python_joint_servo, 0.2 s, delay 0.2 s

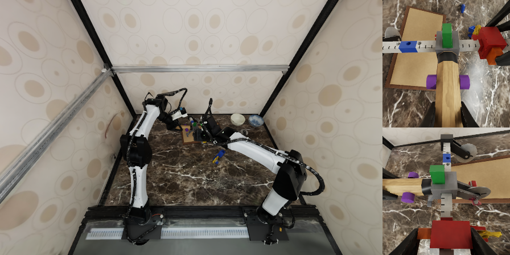R joints 43 103 86 -29 9 35, 384 15 199, 60 36 -71, 18 -93 -32, 58. L joints -9 128 128 -82 40 60, 437 128 197, 1 -65 -76, -95 -24 19, 28. Camera -55 64 799, 63 -1 -77, -1 -100 0
right.servo_j([0.750, 1.796, 1.507, -0.507, 0.155, 0.605])
right.gripper.move(0.058)
left.servo_j([-0.154, 2.241, 2.238, -1.429, 0.696, 1.055])
left.gripper.move(0.028)

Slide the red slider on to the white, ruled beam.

right.servo_j([0.745, 1.815, 1.514, -0.484, 0.158, 0.604])
right.gripper.move(0.057)
left.servo_j([-0.157, 2.238, 2.240, -1.438, 0.689, 1.050])
left.gripper.move(0.000)
